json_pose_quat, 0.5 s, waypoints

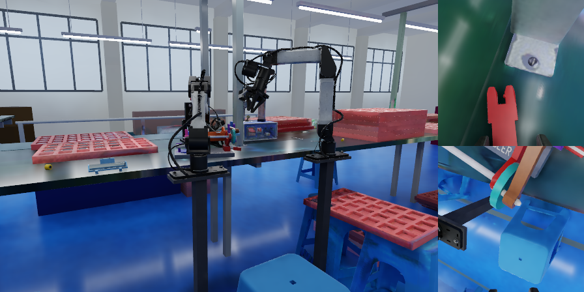R 186 -17 224, -4 42 -91, 19 -89 -42, 22. L 465 3 15, 17 -71 -68, -96 -29 6, 32. Camera -882 649 288, 89 -42 -18, -43 -90 0
{"right": {"position": [0.186, -0.017, 0.224], "rotation": [0.217, -0.972, -0.096, -0.002], "gripper": 0.022}, "left": {"position": [0.465, 0.003, 0.015], "rotation": [0.261, 0.743, -0.537, 0.302], "gripper": 0.032}}

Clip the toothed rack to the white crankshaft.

{"right": {"position": [0.186, -0.017, 0.225]}, "left": {"position": [0.472, -0.002, 0.012], "rotation": [0.245, 0.743, -0.538, 0.316]}}
